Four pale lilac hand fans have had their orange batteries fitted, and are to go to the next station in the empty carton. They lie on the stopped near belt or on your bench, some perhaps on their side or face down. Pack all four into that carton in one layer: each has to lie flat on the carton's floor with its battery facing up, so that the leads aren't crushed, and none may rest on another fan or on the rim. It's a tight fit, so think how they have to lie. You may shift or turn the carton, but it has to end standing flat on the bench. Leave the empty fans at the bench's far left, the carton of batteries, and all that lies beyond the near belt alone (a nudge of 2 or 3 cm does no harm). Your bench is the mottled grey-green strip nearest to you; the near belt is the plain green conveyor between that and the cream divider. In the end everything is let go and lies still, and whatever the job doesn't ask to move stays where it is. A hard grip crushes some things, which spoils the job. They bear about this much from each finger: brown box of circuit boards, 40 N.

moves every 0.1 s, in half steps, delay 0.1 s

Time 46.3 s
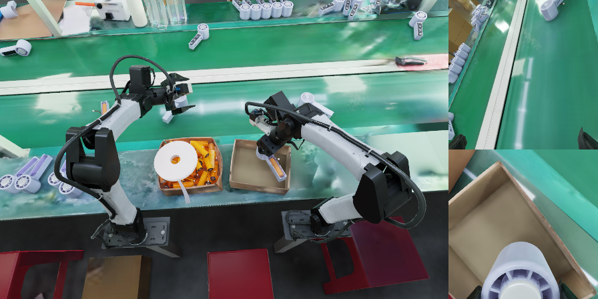C562 R532692354477595520572503569059 L465676404577543547522550416091

R511494512507508498490 L438558560457460496500
R509496508504506498490 L436560559457460496500
R506500502 L435564555457460496500
L436568553457460496500
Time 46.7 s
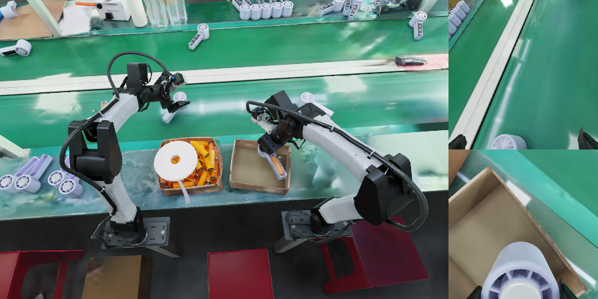C562 R534691356478595524574500567059 L457683411568553551540532414091

L435572551458458497500
L437576549458458497500
L441580544460460496500
L446578538464464497500
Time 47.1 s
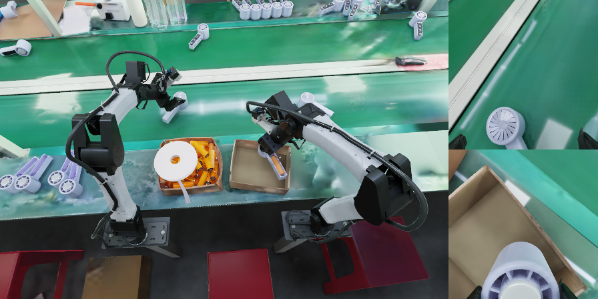C562 R534691356479595524575500567059 L449692417558562552557515419091

L453572532470468496500
L465552523478478498500
L474546523484484497500
L479544522486488499500
